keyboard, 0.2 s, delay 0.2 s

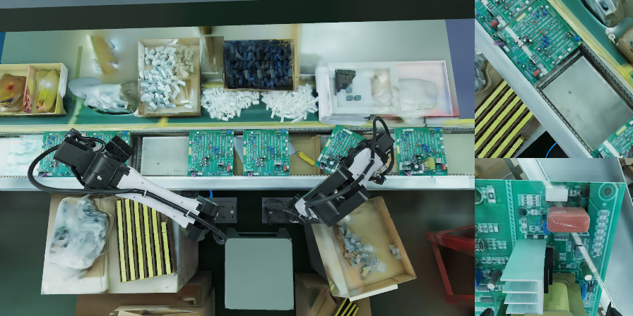R 350 1084 173, 0 100 1, -51 1 -86, 71. L -404 792 157, -39 86 32, 65 2 76, 92. Camera 1234, -5 98 19, 100 5 0

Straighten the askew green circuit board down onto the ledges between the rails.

R> w1 x40
